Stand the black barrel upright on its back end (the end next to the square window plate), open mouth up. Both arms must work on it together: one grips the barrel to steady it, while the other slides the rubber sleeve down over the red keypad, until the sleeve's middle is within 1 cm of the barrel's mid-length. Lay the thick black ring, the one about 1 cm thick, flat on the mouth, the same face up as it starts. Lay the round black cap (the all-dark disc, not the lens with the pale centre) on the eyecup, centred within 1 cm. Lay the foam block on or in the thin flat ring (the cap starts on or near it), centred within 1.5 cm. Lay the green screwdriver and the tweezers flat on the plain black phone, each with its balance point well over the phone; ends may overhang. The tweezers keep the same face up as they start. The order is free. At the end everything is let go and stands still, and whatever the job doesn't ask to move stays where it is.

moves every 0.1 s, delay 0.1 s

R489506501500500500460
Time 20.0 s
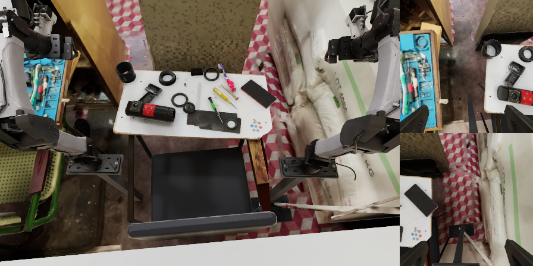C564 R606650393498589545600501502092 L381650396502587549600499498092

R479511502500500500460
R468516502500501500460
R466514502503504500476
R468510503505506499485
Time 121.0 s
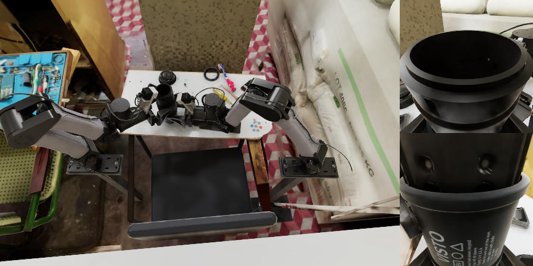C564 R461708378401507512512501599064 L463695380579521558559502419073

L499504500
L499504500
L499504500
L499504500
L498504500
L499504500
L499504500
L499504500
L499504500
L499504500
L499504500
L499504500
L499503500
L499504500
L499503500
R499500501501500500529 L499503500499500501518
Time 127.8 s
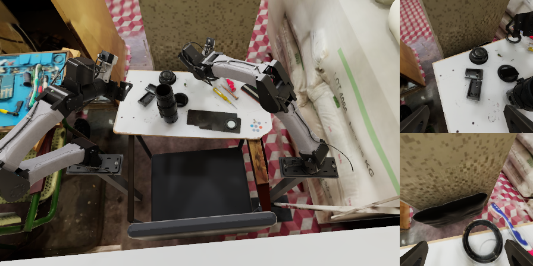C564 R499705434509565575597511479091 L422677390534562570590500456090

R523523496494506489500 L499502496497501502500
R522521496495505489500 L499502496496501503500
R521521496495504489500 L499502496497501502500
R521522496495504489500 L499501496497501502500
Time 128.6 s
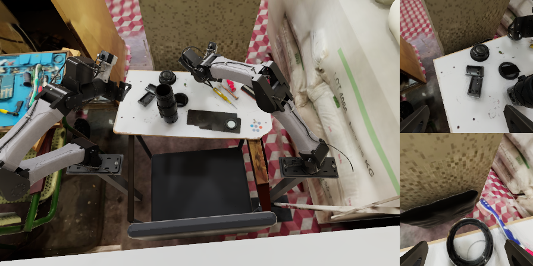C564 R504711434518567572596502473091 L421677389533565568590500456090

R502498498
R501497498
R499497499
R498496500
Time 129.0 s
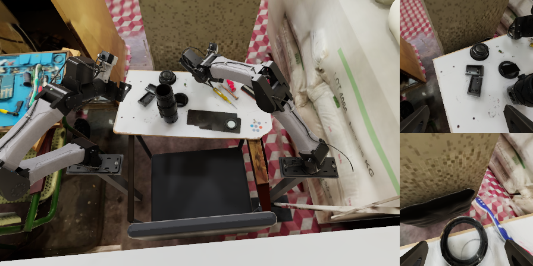C564 R505712433520568571596499473091 L421677389533566568589501455090

R498496500
R498496500
R498496500
R498496500
R498496500
R498496500
R498497500
R499497500
R499497500
R499497500
R499497500
R499497500
R499505500500500501495
R498510500500500501495
R498515500
R498516500
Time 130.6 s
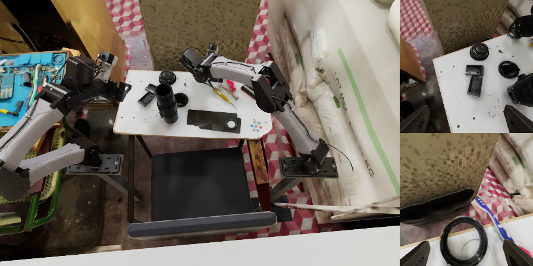C564 R505712433520568571596499473087 L421677389533566568589501455090

R499519500
R500523499
R500525499
R500526499
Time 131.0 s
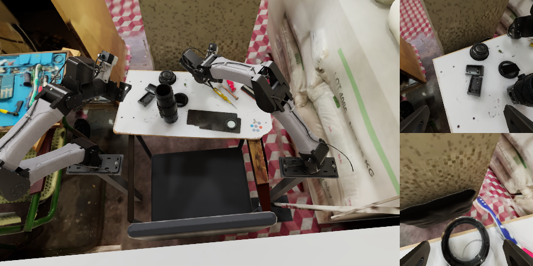C564 R505712434519567571596501473087 L421677389533566568589501455090

R500527499
R501529499
R501527499
R501526498
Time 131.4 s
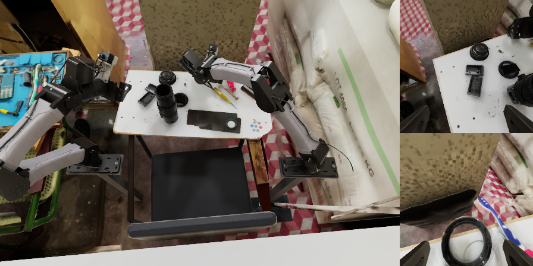C564 R504713434519567572596502473087 L421677389533566568589501455090

R502526498
R502526498498500498500
R502526497498500497500
R502526497498500497500
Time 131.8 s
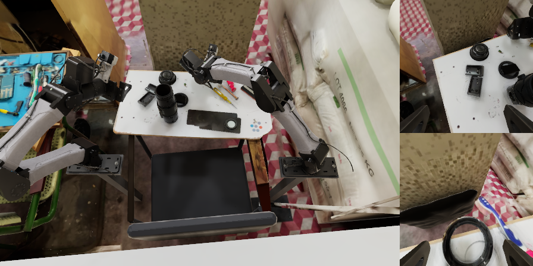C564 R504714434518567572596503473087 L421677389533565568589501455090

R502524498498500497500
R502520498498500498500
R501511499
R500502500
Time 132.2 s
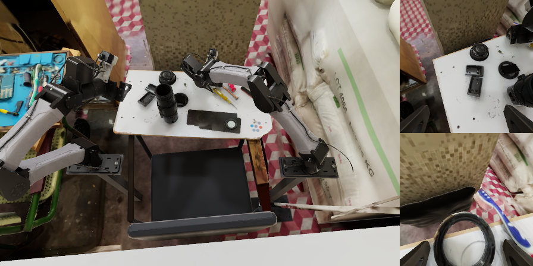C564 R505720433520568571596500473087 L421677389534565568589501455090

hold
hold
hold
R500500499500500500460
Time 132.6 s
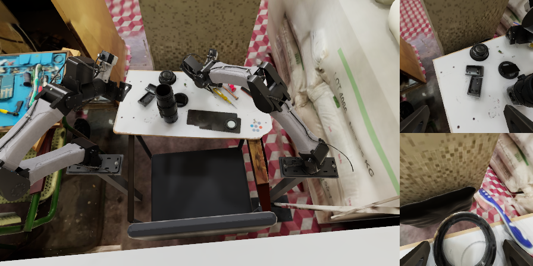C564 R505720433520567571596500473087 L421677389534565568589501455090

R500500499500500500460
R500499499500500500460
R500499499500500500460
R500499499500500500460
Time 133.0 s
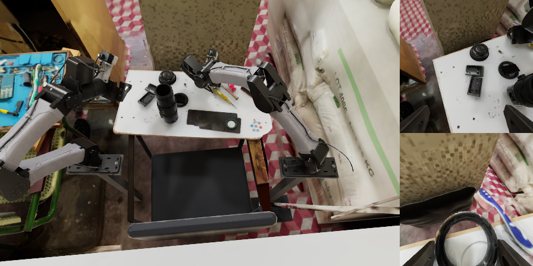C564 R505720433520567571596500473072 L421677389534565568589501455090

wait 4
R501486500
R501473500
R499449499500494500490
R497426499500488500490
R495428500501489502490
R495414500502484503490
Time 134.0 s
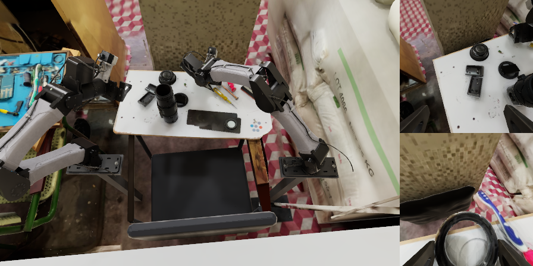C564 R504714433518569571597498478072 L421677389534565568589501455090

R496414499501480502490
R498411498500475500490
R500430499500481500490
R501428499501480500490
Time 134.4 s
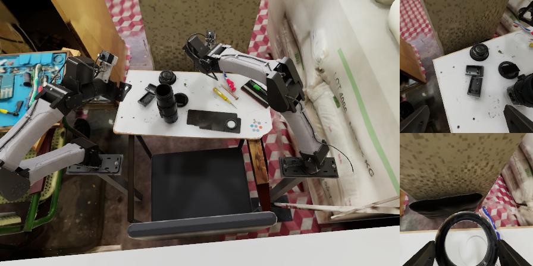C564 R502693432504568573600501495072 L421677389534565568589501455090

R494431491500477500490
R487422484500473501490
R488428486502479503490
R483436479504480505490
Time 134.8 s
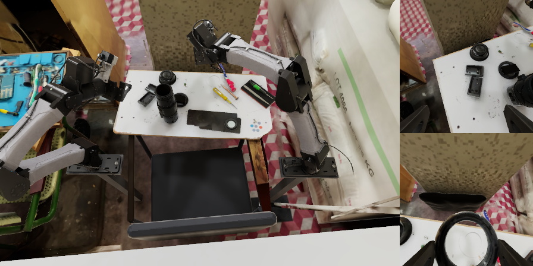C564 R500682430492571570599498514072 L421677389534565568589501455090

R479452469503481504490
R474462462502480503490
R477469466501483503490
R477470466502484503490
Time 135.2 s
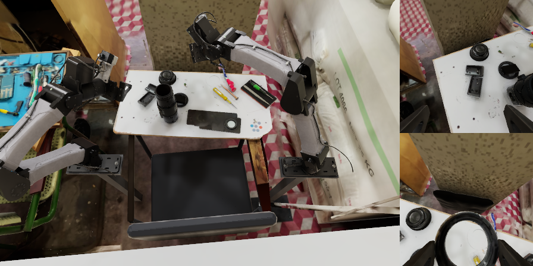C564 R495673424480570569596499529072 L421677389534565568589501455090

R478469466502484503490
R476466462502483504490
R481466468502485505490
R479464465502485505490
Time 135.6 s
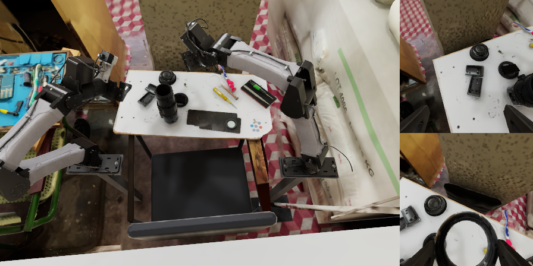C564 R487672415472571565591498542072 L421677389534565568589501455090

R479464464502484505490
R475464461502483505490
R479463467502485506490
R478460466503484507490
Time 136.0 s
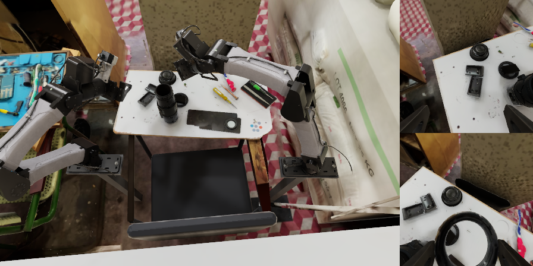C564 R480672405465572559584498554072 L421677389534565568589501455090

R476456467503484508490
R473454462503482508490
R476453468503485509490
R476459467502485508490
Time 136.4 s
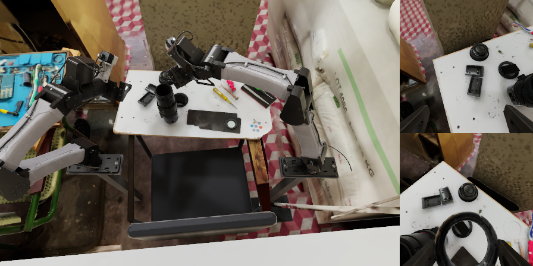C564 R473669396456572554577498564072 L421677389534565568589501455090

R479465470502486506490
R479467471501486506490
R479472473501487505490
R481480477501488504490
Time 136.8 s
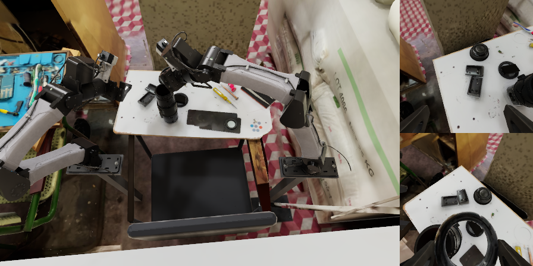C564 R466662386447569549568500573072 L421677389534565568589501455090

R485487484500491502490
R488495487500492501490
R489496489500493502490
R490496489500493503490
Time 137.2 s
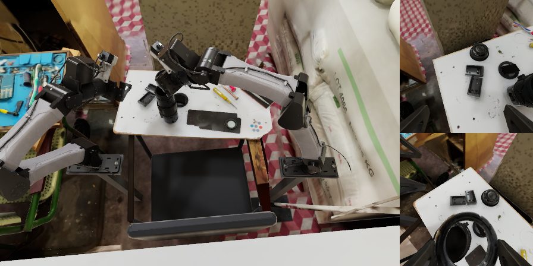C564 R464662383445570546565500576072 L421677389534565568589501455090

R489498489500493503490
R488496489501493504490
R486492489501494506490
R486489490502494507490
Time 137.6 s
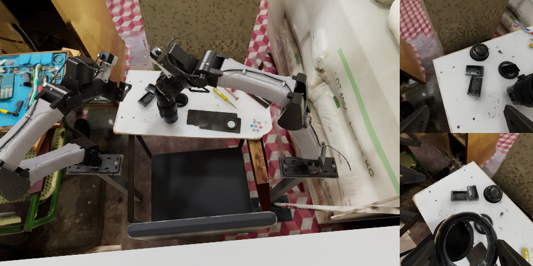C564 R464667381447573544562499578072 L421677389534565568589501455090

R486484492502495508490
R488481495502495508490
R488477496502496508490
R489477496502496508490
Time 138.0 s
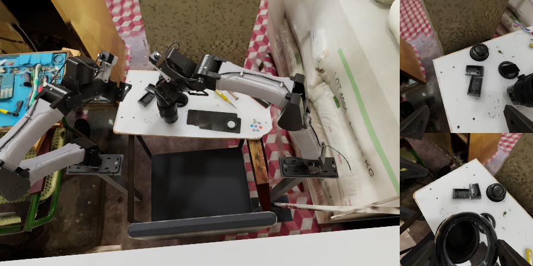C564 R463668380447573543561498579072 L421677389534565568589501455091

R489478497502496508490
R490478497501496508490
R493480498501497507490
R496483498501499505490
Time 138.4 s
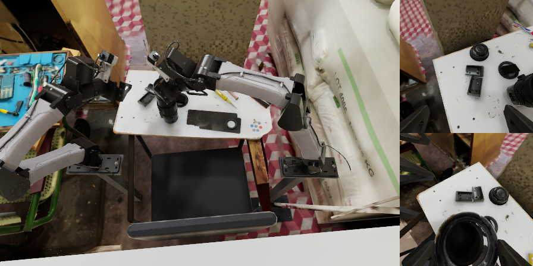C564 R461667380443571542559500581072 L421677389534565568589501455091

R498485499501500504490
R500488500
R502492500
R503495500
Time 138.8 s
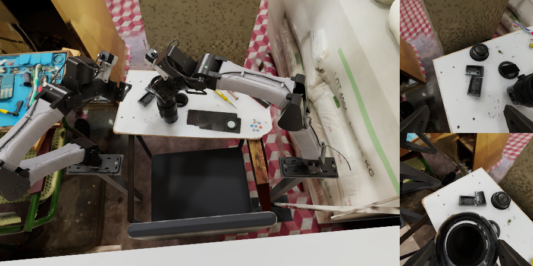C564 R459664379440569542558501581072 L421677389534565568589501455091

R503495501
R503496501
R502498500
hold
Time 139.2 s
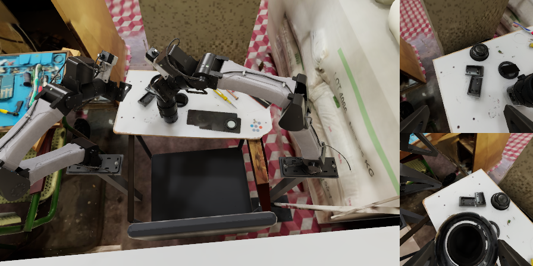C564 R460663379440568542558502581072 L421677389534565568589501455091

R501502501
R501502501
R501502501
R501502501
R501502501
R501502501
R501502501
R501502501
R501502500
R502508499
R503513498
R503516498
R501515499
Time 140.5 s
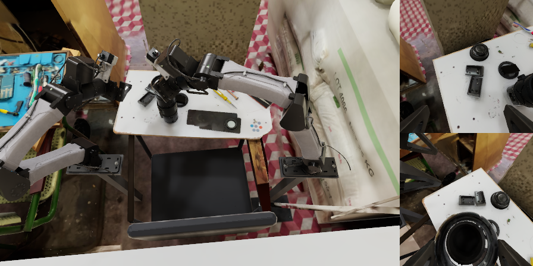C564 R461664379441569542558501581072 L421677389534565568589501455091

R498512500
R498511500
R498507500
R498507500
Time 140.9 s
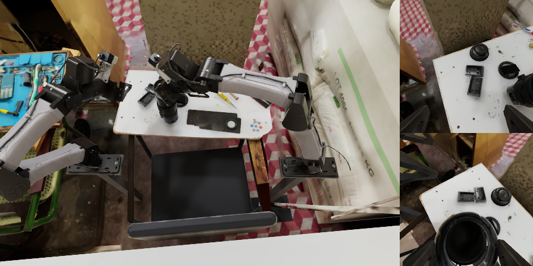C564 R461668379441570541558501581072 L421677389534565568589501455091

R498507500
R498510500
R498509500
R498506500
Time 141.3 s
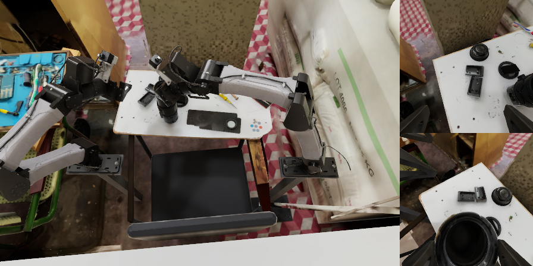C564 R461670379441569541558501581072 L421677389534565568589501455091

R498504500
R499503500
R499504500
R499503500
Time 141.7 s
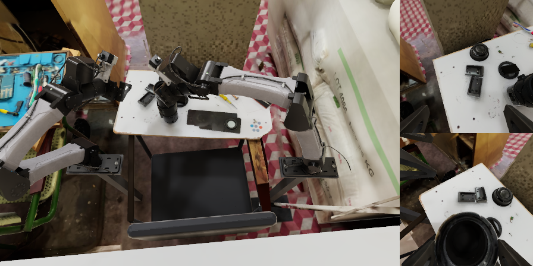C564 R461671379441569542558501581072 L421677389534565568589501455091

hold
hold
hold
hold
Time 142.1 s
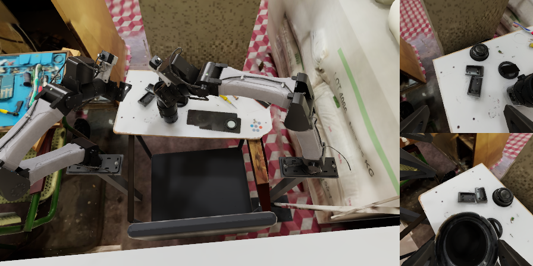C564 R461671379440568542558501581072 L421677389534565568589501455091

hold
R501501499500500500519
R501501499500500500519
R501501500500500500517
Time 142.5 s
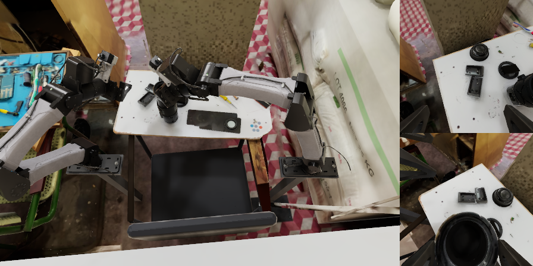C564 R461671379440568542558501581090 L421677389534565568589501455091

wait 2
R500502500
R500502500
R500502500
R502489499
R504476498
R517465488
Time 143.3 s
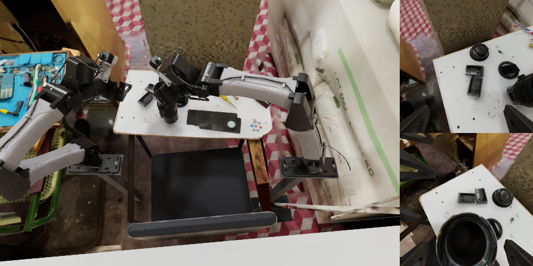C564 R461669379440567542558501581090 L421677389534565568589501455091

R531462478
R542475471499500496500
R544486472499500495500
R538498479499501495500
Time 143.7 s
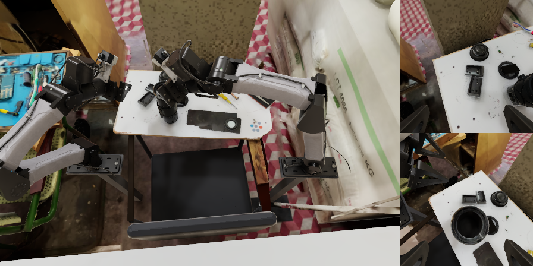C564 R469654371436564543557503582090 L421677389534565568589501455091

R531508485498501494500
R522512489498501493500
R518509491499501494500
R517507491499501495500
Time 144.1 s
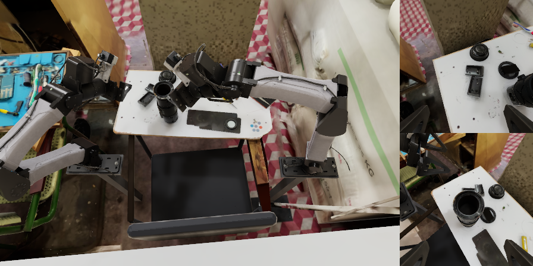C564 R476654367437565542558503581090 L421677389534565568589501455091

R517507492499500495500
R516506493499500495500
R514506494499500495500
R514507493499501495500
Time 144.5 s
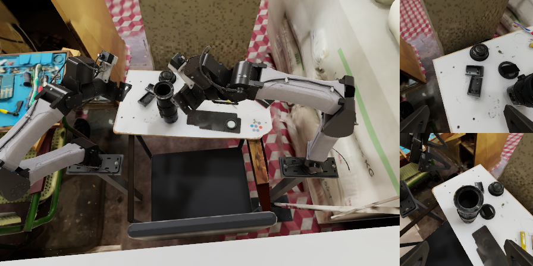C564 R479653364437565542558503581090 L421677389534565568589501455091

R514508493499500495500
R513508494499500495500
R511508497499501495500
R508508498500501495500
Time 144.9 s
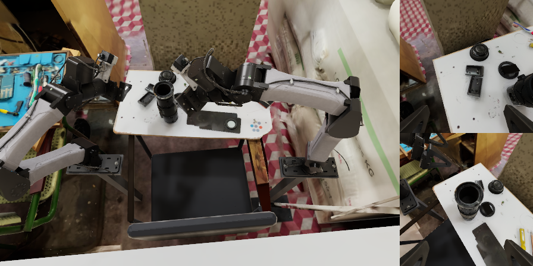C564 R481653363437565542558503581090 L421677389534565568589501455091

R507509498500500495500
R507510499499500495500
R507509499499500495500
R505507499499500496500
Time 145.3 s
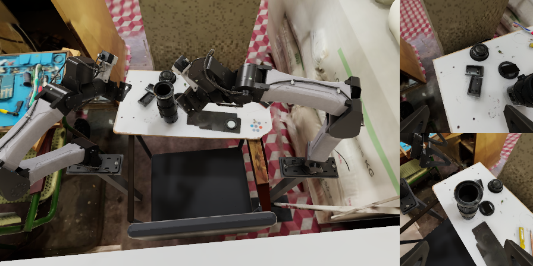C564 R482654362438566542558502581090 L421677389534565568589501455091

R504505500500500497500
R502503500
hold
hold
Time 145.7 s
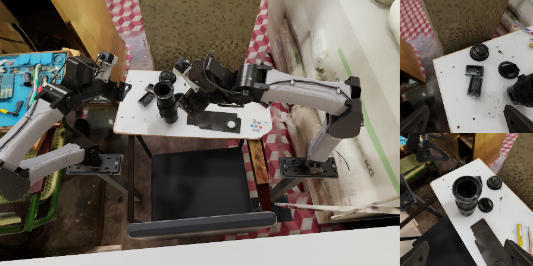C564 R483655362440568542558501581090 L421677389534565568589501455091

hold
hold
hold
hold
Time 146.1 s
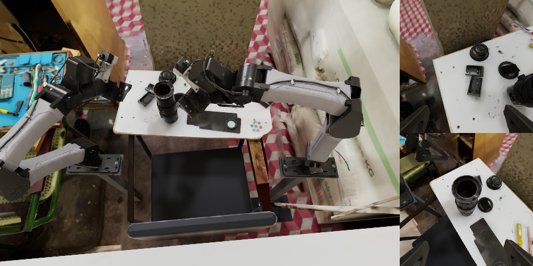C564 R483655362440568542558501581090 L421677389534565568589501455091

hold
hold
hold
hold
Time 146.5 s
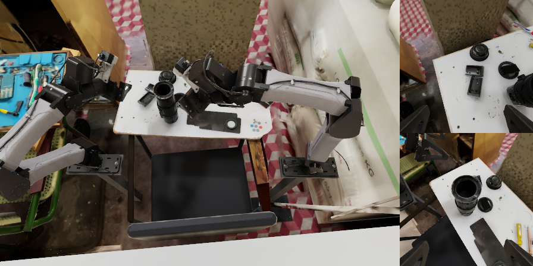C564 R483655362440568542558501581090 L421677389534565568589501455091

hold
hold
hold
hold
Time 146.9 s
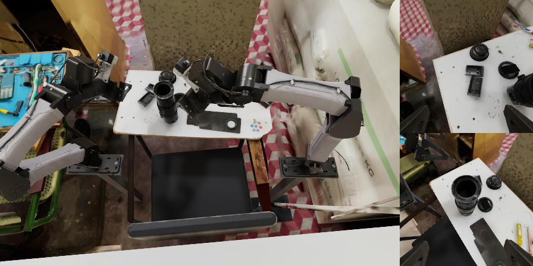C564 R483655362440568542558501581090 L421677389534565568589501455091

done
